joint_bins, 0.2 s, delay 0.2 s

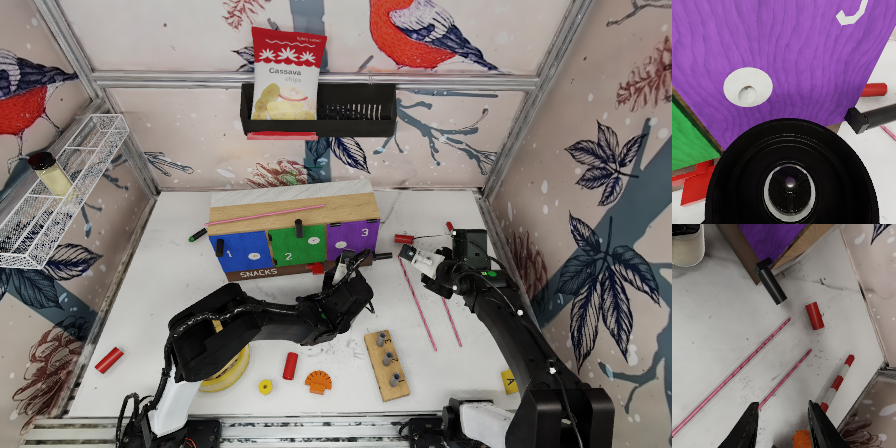R joints 1 69 50 -31 -9 -62, 332 -276 162, 62 16 -77, 74 -46 50, 34. L joints -59 120 68 20 -45 -22, 365 -76 91, 91 -13 -39, -16 -99 -5, 52. Camera -116 -31 883, 63 -2 -77, -1 -100 2

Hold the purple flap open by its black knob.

126 139 132 132 117 114 108 125 113 132 98 124 116 32
